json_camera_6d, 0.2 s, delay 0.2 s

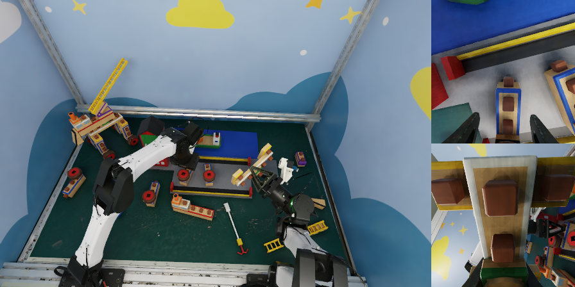R 121 92 765, -72 -65 27, 1 37 93, 31. L -120 92 991, 4 43 90, 95 25 -16, 57. Camera 901, 3 -62 -78
{"right": {"position": [0.121, 0.092, 0.765], "rotation": [0.699, -0.667, 0.260, 0.010, 0.372, 0.928], "gripper": 0.031}, "left": {"position": [-0.120, 0.092, 0.991], "rotation": [0.297, -0.868, 0.399, 0.954, 0.253, -0.159], "gripper": 0.057}}

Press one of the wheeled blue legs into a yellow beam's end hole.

{"right": {"position": [0.121, 0.089, 0.763], "rotation": [0.693, -0.673, 0.257, 0.012, 0.367, 0.930], "gripper": 0.000}, "left": {"position": [-0.119, 0.104, 1.010], "rotation": [0.305, -0.865, 0.398, 0.952, 0.260, -0.164], "gripper": 0.058}}
